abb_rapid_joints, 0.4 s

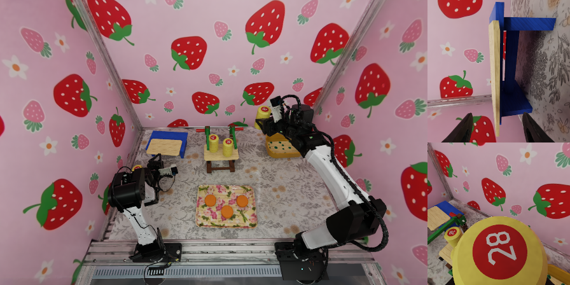R joints 12 88 89 -21 -19 -8, 449 -154 374, 80 50 -32, 53 -85 2, 56. L joints 14 112 27 76 18 93, 428 359 96, 99 -7 -14, -14 2 -99, 59. Camera -116 63 893, 64 0 -77, -1 -100 0
T_ROB_R: MoveAbsJ [12.4,87.7,88.8,-21.4,-18.8,-7.9], vmax, fine, tool0;
T_ROB_R: g_MoveTo 55.9;
T_ROB_L: MoveAbsJ [14.2,111.5,26.6,76.3,17.9,93.4], vmax, fine, tool0;
T_ROB_L: g_MoveTo 58.8;

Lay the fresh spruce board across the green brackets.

T_ROB_R: g_MoveTo 45.3;
T_ROB_L: MoveAbsJ [14.3,112.1,27.4,75.9,18.3,93.2], vmax, fine, tool0;
T_ROB_L: g_MoveTo 58.4;
